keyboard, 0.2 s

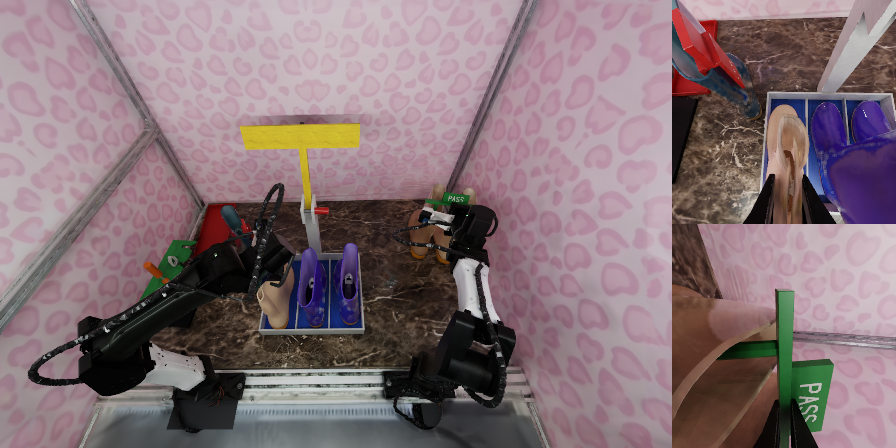R 358 606 554, 15 24 96, 7 -97 23, 8. L -192 601 360, -5 75 65, 100 4 3, 19. Camera 889, -2 78 63, 100 2 0

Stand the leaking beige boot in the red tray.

R> x8 L> d4 r26 w2 l2 x19
